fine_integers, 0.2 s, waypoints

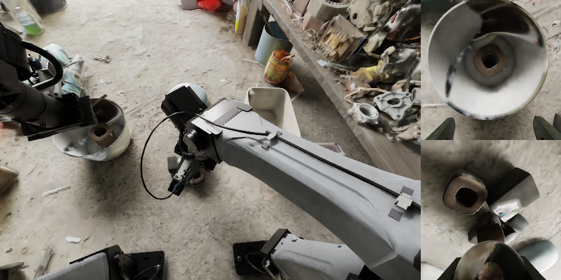R 260 -5 118, 27 12 -96, 49 83 24, 54. L 322 280 199, 36 11 -93, 28 -96 0, 80. Camera 60 -10 557, 48 -8 -87, -8 -100 4
26007,-479,11802,7963,27880,2807,5362,32177,28041,19904,-29977,-4202,-5878,7954

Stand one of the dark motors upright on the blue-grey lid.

29611,119,11938,10581,27243,4519,1310,32168,28053,19908,-29976,-4208,-5876,7965
